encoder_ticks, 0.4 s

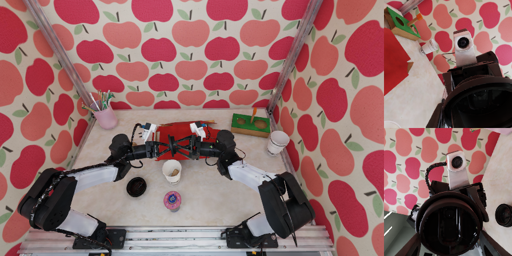R joints 26 82 40 47 -59 81, 266 -16 272, 9 100 4, 23 2 -97, 70. L joints -24 87 37 50 55 -62, 288 19 237, 18 -98 0, -49 -9 87, 10. Camera -139 -82 861, 65 1 -76, -1 -100 -2
2341,2976,2500,2581,1374,2966,70,1773,3032,2474,2619,2677,1341,10

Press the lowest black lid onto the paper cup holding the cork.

2345,2983,2507,2576,1390,2973,64,1796,3017,2461,2618,2707,1340,20
